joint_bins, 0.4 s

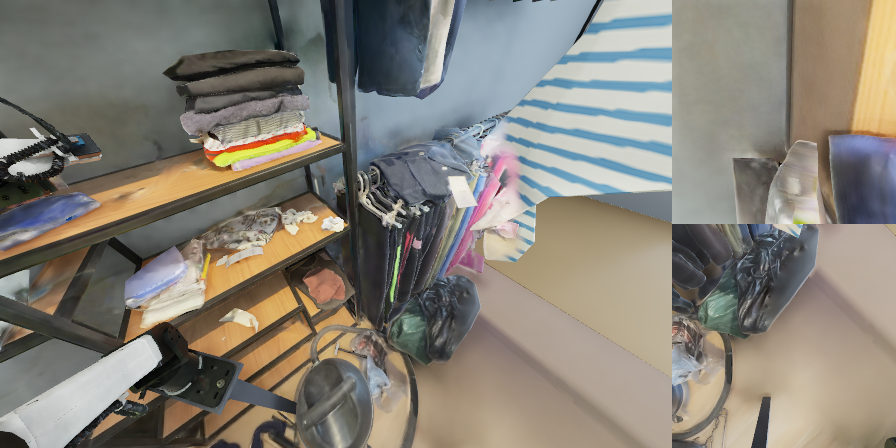R joints -13 76 98 -84 -6 -12, 271 -445 599, 47 0 -88, 1 -100 1, 94. L joints 47 46 73 -48 -2 89, 168 590 678, 61 71 -36, -23 -28 -93, 46. Camera -4 25 768, 71 23 -67, 21 -97 -11

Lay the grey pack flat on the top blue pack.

128 128 128 128 128 128 255 125 126 149 99 126 126 162
